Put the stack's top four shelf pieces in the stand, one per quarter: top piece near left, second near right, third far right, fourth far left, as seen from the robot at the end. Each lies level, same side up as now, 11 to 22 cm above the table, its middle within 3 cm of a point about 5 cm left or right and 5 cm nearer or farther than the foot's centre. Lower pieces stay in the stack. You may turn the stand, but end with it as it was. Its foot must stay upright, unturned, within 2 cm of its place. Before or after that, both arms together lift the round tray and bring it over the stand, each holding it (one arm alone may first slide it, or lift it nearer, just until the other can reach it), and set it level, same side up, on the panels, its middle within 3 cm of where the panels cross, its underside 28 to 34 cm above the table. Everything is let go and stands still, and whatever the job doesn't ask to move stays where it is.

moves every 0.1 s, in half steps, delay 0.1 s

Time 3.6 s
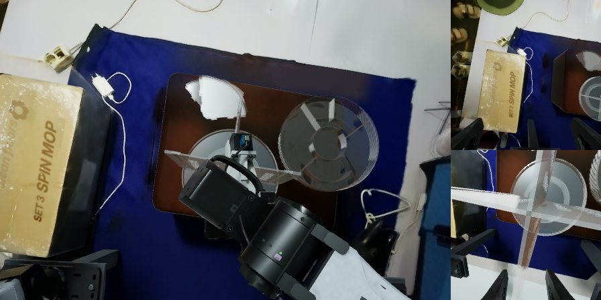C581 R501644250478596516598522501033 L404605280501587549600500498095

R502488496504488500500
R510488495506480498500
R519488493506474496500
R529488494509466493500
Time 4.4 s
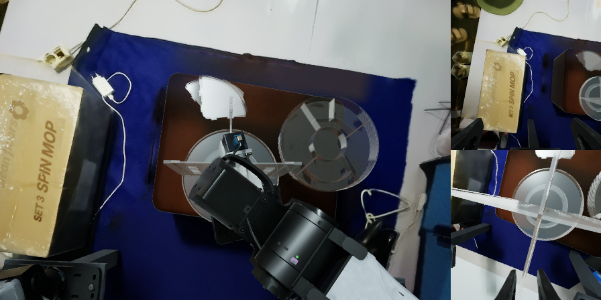C581 R504642251477596518595519524024 L405606280502588548600500497095

R552498500510446481500 L554542526502534506500
R540498499507454485500 L550532526506532504500
R536500499507454485494 L552530528508532505500
R536498501507454485494 L556532533508536505500
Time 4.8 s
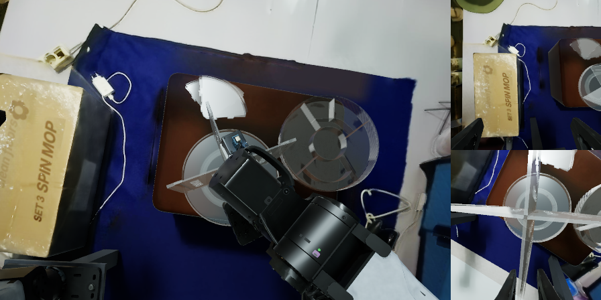C581 R510642252479596518589511545023 L412615283507589544598501482095

R534498501507460487500 L554530528508534505500
R534496505507458487500 L556536531506536504500
R534496507507456485500 L559542535506538504500
R532498505505460486500 L557540535504536502500
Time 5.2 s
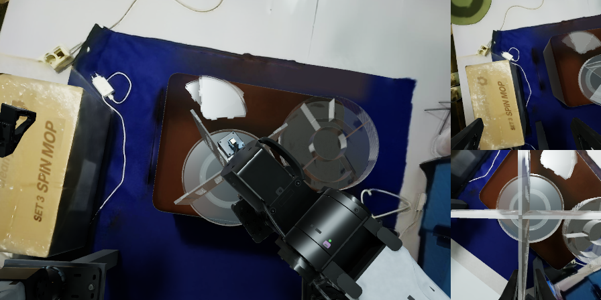C581 R514642254481596518579504561019 L420621286512589544594504465095

R531498509505458484495 L561544535504538502500
R529496510505456484495 L563542537504538502500
R527496510505458486500 L560538531504536502500
R523496516505458486500 L562542531502538502500
